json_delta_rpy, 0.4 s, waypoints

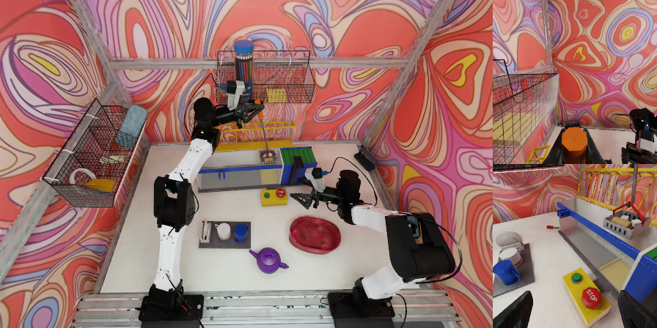R 360 -126 172, 41 89 -21, 90 -43 -4, 79. L 512 13 430, 14 -97 21, -99 -14 -3, 17. Camera -118 65 891, 64 -1 -77, -1 -100 0

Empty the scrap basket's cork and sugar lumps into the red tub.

{"right": {"position": {"x": -7.5, "y": -11.7, "z": 16.7}, "rotation": {"roll": 2.7, "pitch": -4.2, "yaw": 15.3}, "grip": 0.87}, "left": {"position": {"x": -67.2, "y": -32.1, "z": 31.1}, "rotation": {"roll": 4.3, "pitch": -0.9, "yaw": -8.0}, "grip": 0.00}}
